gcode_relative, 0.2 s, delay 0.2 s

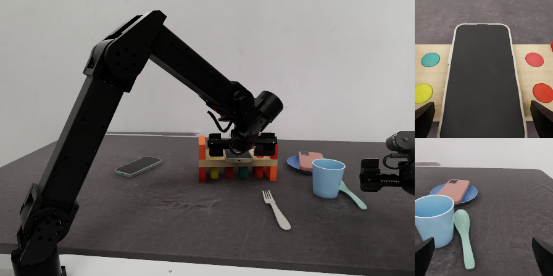R 235 -309 119, 97 -4 -22, -4 -100 3, 88. L 413 -3 87, 79 10 -61, 13 -99 1, 87. Camera -355 3 346, 96 10 -27, 10 -99 0

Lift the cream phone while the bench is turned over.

T2 G91 G1 X0.6 Y0.4 Z-1.2 A0.0 B0.0 C0.0 S87.6
